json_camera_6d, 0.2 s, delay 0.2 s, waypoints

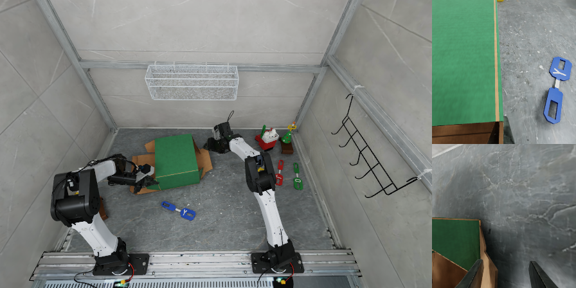R -45 23 1079, -63 18 76, 78 24 58, 47. L -278 180 880, 84 24 48, 15 76 -64, 3. Camera 876, 2 -65 -76
{"right": {"position": [-0.045, 0.023, 1.079], "rotation": [0.074, -0.954, 0.291, 0.777, 0.238, 0.583], "gripper": 0.047}, "left": {"position": [-0.278, 0.180, 0.880], "rotation": [0.515, -0.610, -0.602, 0.147, 0.755, -0.639], "gripper": 0.003}}

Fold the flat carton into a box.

{"right": {"position": [-0.076, 0.028, 1.066], "rotation": [0.077, -0.959, 0.274, 0.767, 0.233, 0.597], "gripper": 0.048}, "left": {"position": [-0.279, 0.187, 0.886], "rotation": [0.541, -0.617, -0.571, 0.146, 0.738, -0.658], "gripper": 0.000}}
